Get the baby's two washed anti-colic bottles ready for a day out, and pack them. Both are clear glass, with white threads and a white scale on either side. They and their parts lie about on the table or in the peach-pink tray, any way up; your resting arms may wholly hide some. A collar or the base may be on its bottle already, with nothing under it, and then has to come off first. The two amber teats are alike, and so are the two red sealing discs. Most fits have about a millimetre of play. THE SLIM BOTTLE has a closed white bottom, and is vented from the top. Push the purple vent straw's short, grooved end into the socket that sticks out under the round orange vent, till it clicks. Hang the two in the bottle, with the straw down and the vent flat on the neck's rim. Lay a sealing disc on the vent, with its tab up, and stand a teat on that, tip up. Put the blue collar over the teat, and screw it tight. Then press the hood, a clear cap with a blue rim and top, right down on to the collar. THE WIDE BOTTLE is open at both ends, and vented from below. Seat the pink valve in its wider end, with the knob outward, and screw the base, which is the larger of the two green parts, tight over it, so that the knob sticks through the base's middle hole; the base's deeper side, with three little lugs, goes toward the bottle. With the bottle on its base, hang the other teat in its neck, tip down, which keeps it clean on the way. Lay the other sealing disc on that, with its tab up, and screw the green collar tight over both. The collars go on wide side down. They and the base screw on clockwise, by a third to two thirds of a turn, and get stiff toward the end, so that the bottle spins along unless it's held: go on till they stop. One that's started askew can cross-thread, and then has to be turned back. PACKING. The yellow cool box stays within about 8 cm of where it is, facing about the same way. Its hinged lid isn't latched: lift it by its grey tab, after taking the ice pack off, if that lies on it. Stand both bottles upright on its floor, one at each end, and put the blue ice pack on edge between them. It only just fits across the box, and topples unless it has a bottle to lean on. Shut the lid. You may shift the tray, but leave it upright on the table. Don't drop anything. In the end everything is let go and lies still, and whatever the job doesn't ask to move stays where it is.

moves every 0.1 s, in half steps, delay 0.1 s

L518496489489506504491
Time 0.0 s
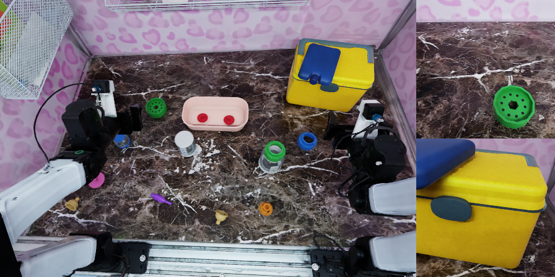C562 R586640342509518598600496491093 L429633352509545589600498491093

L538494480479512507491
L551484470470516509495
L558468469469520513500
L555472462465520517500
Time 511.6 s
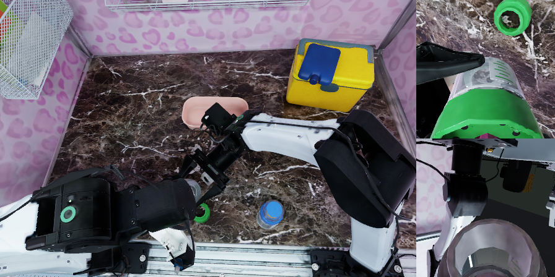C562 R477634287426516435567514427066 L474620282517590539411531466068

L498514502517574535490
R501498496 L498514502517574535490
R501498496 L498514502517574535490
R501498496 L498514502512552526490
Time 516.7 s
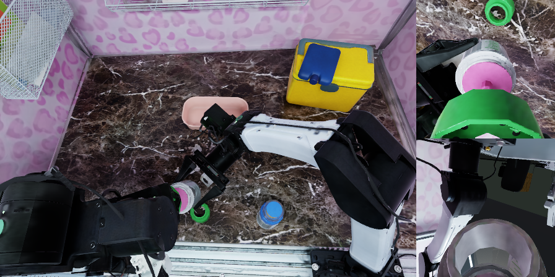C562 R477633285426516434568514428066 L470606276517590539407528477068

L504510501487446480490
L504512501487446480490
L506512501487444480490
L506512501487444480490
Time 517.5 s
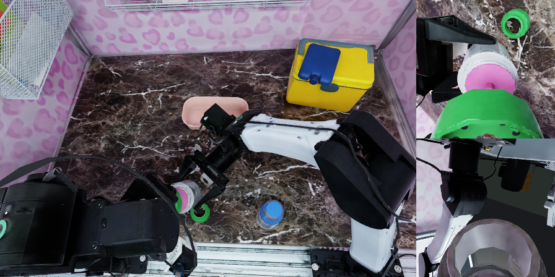C562 R477633285426516434568514428066 L471606276518591537439540432068

L506516501487446480490
L508518501487446480490
L508518501487446480490
L508518501487446480490
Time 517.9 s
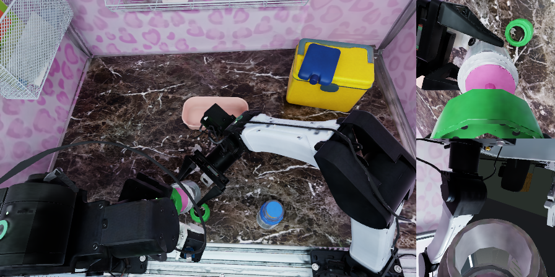C562 R477633285426516434568514428066 L471606276518591537463541417068

L510518502487444478490
L510518502489444478490
L512518502489446478490
L512516502489446478490
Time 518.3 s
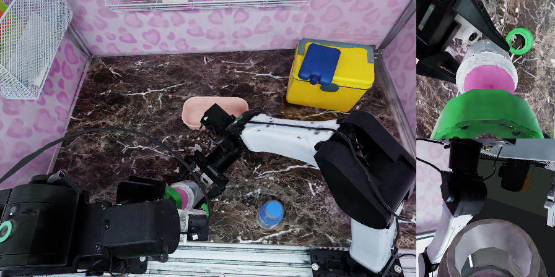C562 R477633285426516434568514428066 L470607276519591536490538408068

L512514504492460485490
L510514504495474491490
L510514504499486496490
L510514504500492498490
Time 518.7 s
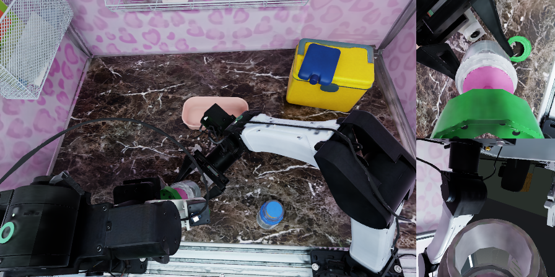C562 R477633285426516434568514428066 L471607276520591536510534407068

L510514504
L510512504
L508510503
L506506503
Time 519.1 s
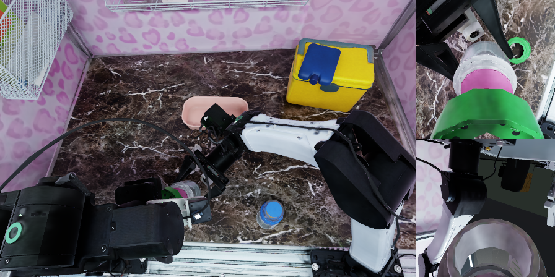C562 R477633285426516434568514428066 L471609276519591536513534407068

L504502503
hold
L500500502497486493490
L500502500494472489490
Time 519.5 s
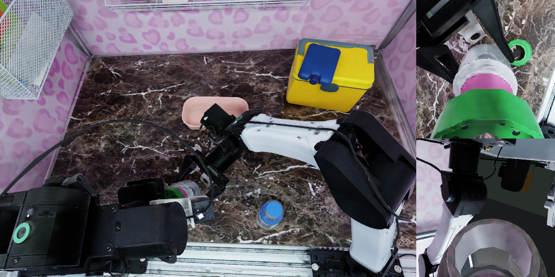C562 R477633285426516434568514428066 L472609276519591537514534407068

L500502500491460482490
L500504500489452480490
L500504500487450478490
L500504500487448478490
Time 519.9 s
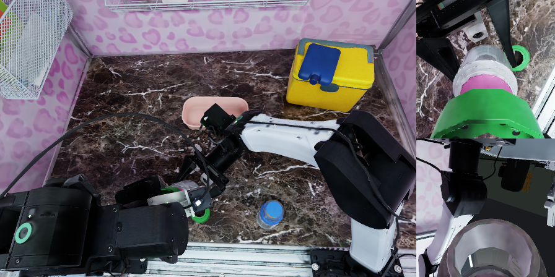C562 R477633285426516434568514428066 L472609276520591537533529410068

L500504500487448478490
L498504500487446478490
L498504500487446478490
L498504500487446478490
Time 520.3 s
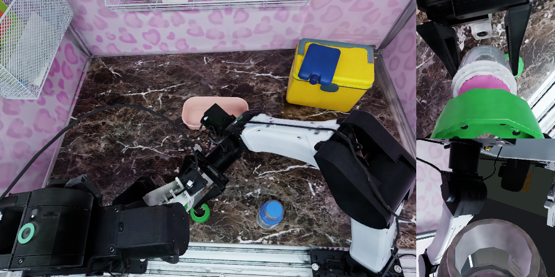C562 R477633285426516434568514428066 L472610276521591537557519420068

L500504500487446478490
L500504500487448478490
L498506500487448478490
L498506500487448478490
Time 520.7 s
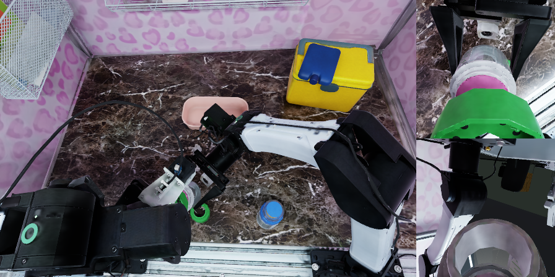C562 R477633285426516434568514428066 L473610276522590537577507437068

L498504500487446478490
L498502500487446478490
L496504497487446478490
L496504499487448478490
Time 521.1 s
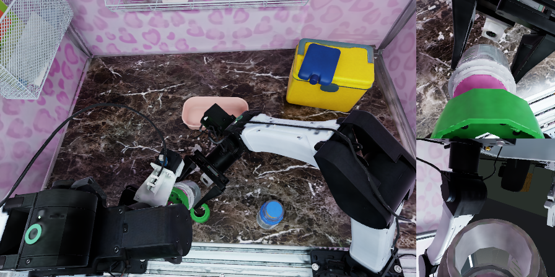C562 R477633285426516434568514428066 L473611276523590538591494459068

L496504499487448478490
L496504499489446478490
L496504499489448478490
L494504501489448480490
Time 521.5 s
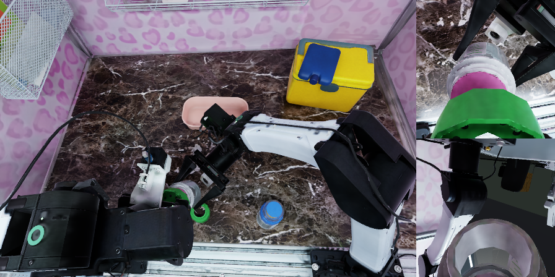C562 R477633285426516434568514428066 L473611276524589539597481484068

L493504503491454482490
L493502503492460485490
L493502503494470489490
L491502503495478493490
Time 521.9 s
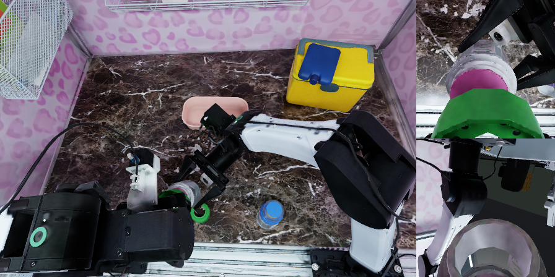C562 R477633285426516434568514428066 L473612276524589540596471506068

L491502503498486498490
L492502501500492500490
L492502501
L491502503
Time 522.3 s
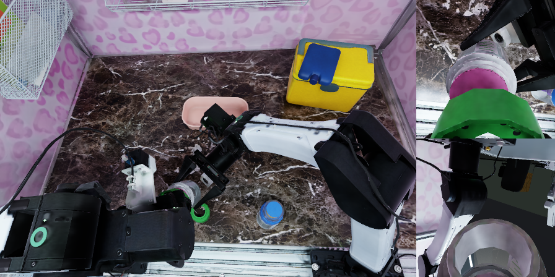C562 R477633285426516434568514428066 L473612276524588540594468514068

L489502502
L491502503
L492502501
L492500501
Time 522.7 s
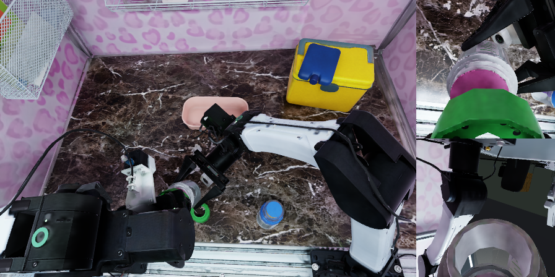C562 R477633285426516434568514428066 L473612276524588541594468514068

L494500501
L494500499
hold
hold
hold
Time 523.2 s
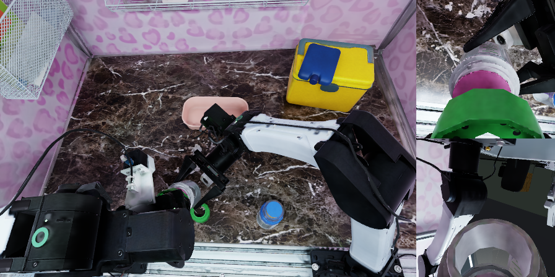C562 R477633285426516434568514428066 L473612276523588541594469514068

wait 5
L499504504
L499508508
L498512512
L500510512
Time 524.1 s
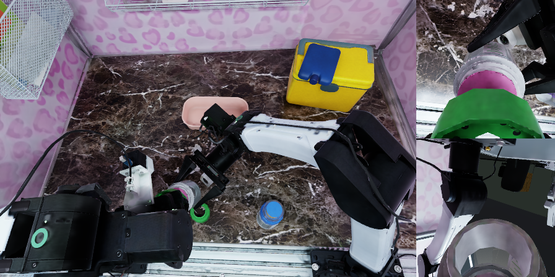C562 R477633285426516434568514428066 L472613276522589541594470514068

L504508511498502498490
L509506509
L509504506496504497490
L510502502496504497490
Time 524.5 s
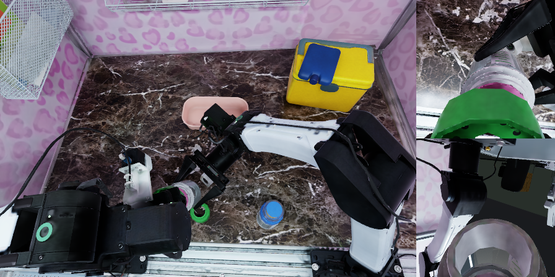C562 R477633285426516434568514428066 L470614278521588542594471515068

L512502498497504495490
L511502498495504495490
L511502498495504495490
L511500498494502497490
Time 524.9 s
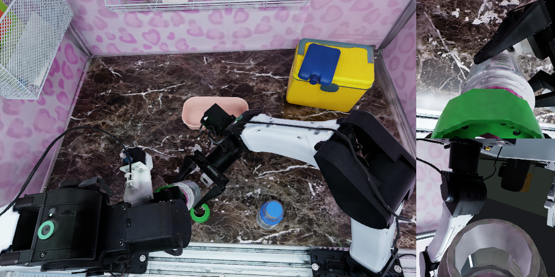C562 R477633285426516434568514428066 L471615279521588542595471514068

L509500495
L507500495
L507500497
L504498499
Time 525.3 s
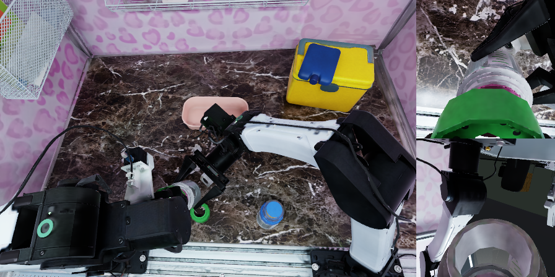C562 R477633285426516434568514428066 L471615278523589540594470514068

hold
hold
L502496502
L502496502
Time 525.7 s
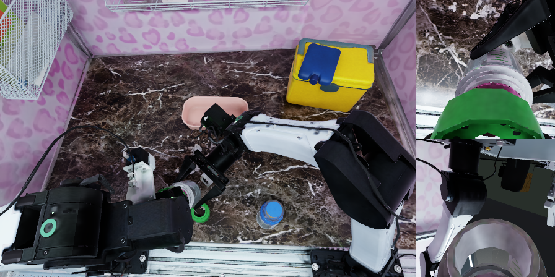C562 R477633285426516434568514428066 L472615278522589539594470514068

hold
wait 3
L502502502
L505504505
L505504505
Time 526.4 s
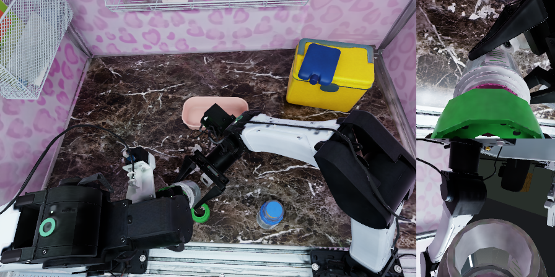C562 R477633285426516434568514428066 L472615278523589539594470514068

L504504503
hold
hold
hold
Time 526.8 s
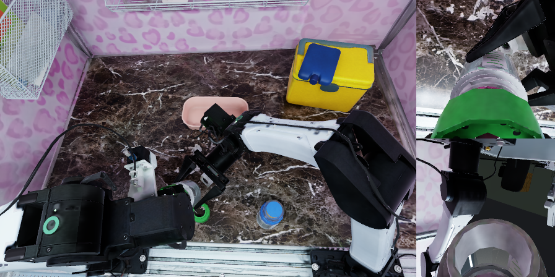C562 R477633285426516434568514428066 L472615279523589540594470514068

L502508502
L501514504
L501514504
L499520504
L501520504
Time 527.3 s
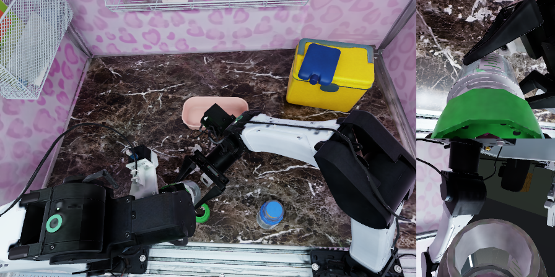C562 R477633285426516434568514428066 L473616280523589540594469514068

L500520502
L500518502
L500520502
L499520504
